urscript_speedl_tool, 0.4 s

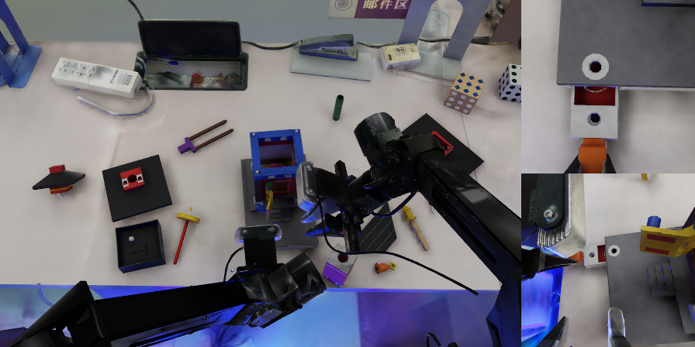R 74 743 312, -67 73 -14, -2 17 98, 24. L -11 839 257, -4 86 52, 100 0 8, 15. Camera 862, -1 88 48, 100 1 0

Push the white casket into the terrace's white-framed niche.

speedl(in_tool([0.000, 0.000, 0.000, 0.00, 0.00, 0.00]), a=5) # right
rq_move(188) # right
speedl(in_tool([0.035, -0.001, 0.021, 0.00, 0.00, 0.00]), a=5) # left
rq_move(255) # left
